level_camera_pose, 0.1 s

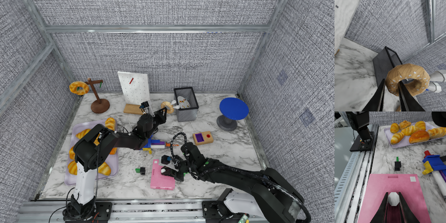R -15 787 276, -84 55 3, 5 3 100, 20. L -21 720 590, 46 9 88, 65 -72 -26, 25. Camera 878, 0 78 63, 100 0 0
R496697319416555503505503600020 L495680398546509588565428474025

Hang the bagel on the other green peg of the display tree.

R495699321415552508509499600000 L495680398546509588565428474000
